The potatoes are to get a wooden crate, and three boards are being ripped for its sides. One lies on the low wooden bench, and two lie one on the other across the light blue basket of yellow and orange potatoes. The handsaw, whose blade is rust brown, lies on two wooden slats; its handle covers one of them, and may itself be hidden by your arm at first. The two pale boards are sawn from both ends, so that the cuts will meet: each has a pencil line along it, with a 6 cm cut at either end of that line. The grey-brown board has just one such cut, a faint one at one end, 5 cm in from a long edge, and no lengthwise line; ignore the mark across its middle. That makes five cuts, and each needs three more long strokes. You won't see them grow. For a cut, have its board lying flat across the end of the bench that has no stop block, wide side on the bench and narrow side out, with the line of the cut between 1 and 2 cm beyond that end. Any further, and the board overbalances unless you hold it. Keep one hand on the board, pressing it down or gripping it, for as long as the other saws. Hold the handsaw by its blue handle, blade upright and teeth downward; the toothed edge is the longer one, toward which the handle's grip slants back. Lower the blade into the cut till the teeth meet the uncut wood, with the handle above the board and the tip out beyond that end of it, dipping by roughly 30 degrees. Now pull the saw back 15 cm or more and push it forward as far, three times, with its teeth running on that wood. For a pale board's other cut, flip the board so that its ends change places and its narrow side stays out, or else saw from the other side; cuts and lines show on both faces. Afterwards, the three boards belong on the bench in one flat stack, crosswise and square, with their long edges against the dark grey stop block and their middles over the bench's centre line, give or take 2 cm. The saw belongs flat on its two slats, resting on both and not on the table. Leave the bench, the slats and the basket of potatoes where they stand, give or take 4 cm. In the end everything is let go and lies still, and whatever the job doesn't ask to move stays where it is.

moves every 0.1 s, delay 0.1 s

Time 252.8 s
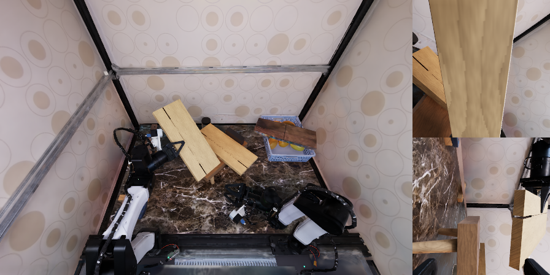C550 R518689330407502537498400501078 L472650365571505570538413468019

L510527487486502468490
L509534489489502473490
L507538494491501480490
L505538496493500485490
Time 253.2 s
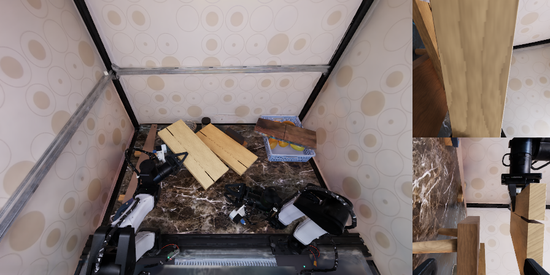C550 R518689330407502537498400501078 L475669361573504568511401494019

L503523497498499489490
L502510497504499492490
L502502497507500495490
L502502497507500497490
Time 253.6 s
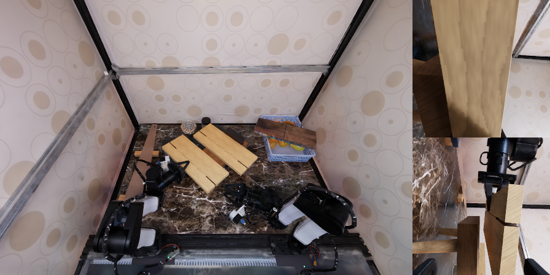C550 R518689330407502537498400501078 L475682361572507569501400508019

L502497496507501499490
L502494495507501500490
L502490495508501500490
L502490495508501500490
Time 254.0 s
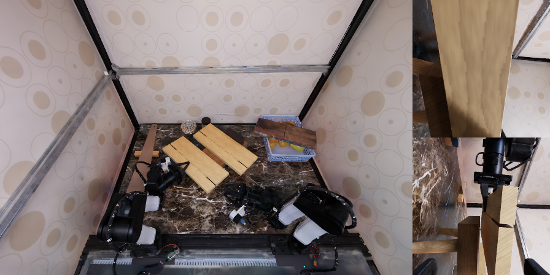C550 R518689330407502537498400501078 L475684362572507569500400509019

L502491495508501500490
L502492495508501500490
L502493496507501501490
L502494497505501501490
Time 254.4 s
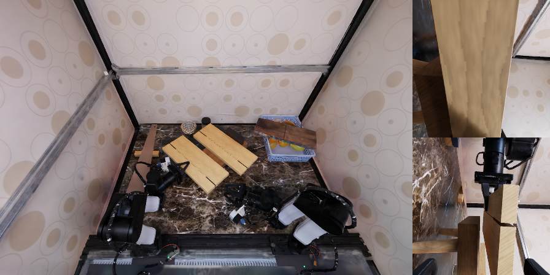C550 R518689330407502537498400501078 L475683361572504570500400506019

L502495498504501501490
L502497499
L501498499
hold
